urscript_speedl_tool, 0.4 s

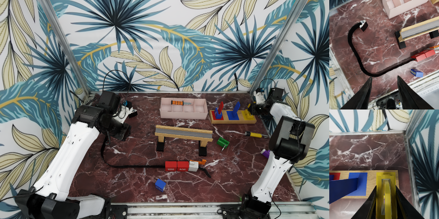R 527 770 636, -1 79 62, 100 1 1, 30. L -169 618 383, 16 92 36, 91 1 -42, 52. Camera 865, 1 77 63, 100 -1 0

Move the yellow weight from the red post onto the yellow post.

speedl(in_tool([-0.011, 0.000, 0.014, 0.00, 0.01, 0.00]), a=5) # right
rq_move(255) # right
speedl(in_tool([0.000, 0.000, 0.000, 0.00, 0.00, 0.00]), a=5) # left
rq_move(113) # left
